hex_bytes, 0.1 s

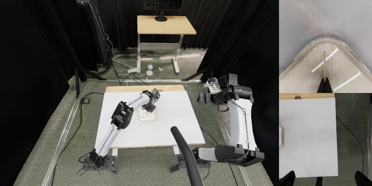R 421 591 410, 1 89 45, 100 0 0, 95. L 97 881 507, 10 99 12, 75 0 -66, 1. Camera 924, 1 79 62, 100 -2 0

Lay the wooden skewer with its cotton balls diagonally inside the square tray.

800800800800800800000800800800800800800C58
